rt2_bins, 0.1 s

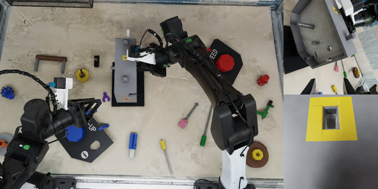R 405 -2 136, -1 70 -71, 100 3 1, 12. L 256 135 201, 58 -74 -34, -32 -59 75, 34. Camera 33 -11 1002, 30 0 -95, 3 -100 1

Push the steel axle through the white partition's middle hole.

0 128 128 128 127 128 128 114 128 128 128 128 128 128 164
